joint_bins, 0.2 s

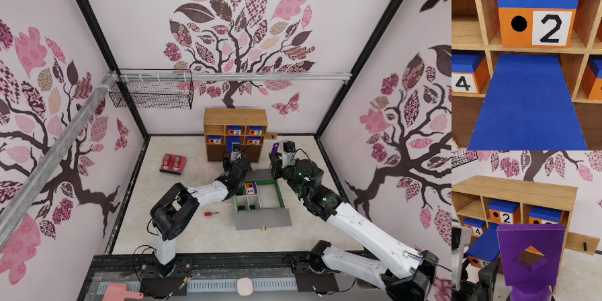R joints 37 59 53 -5 18 4, 320 -125 334, 93 32 -19, 33 -95 1, 20. L joints -47 108 67 24 -46 -13, 437 16 200, 98 1 -19, 1 -100 0, 64. Camera -112 77 890, 64 -2 -77, -2 -100 1

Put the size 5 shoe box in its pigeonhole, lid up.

128 128 128 128 128 128 42 139 145 154 120 143 133 162
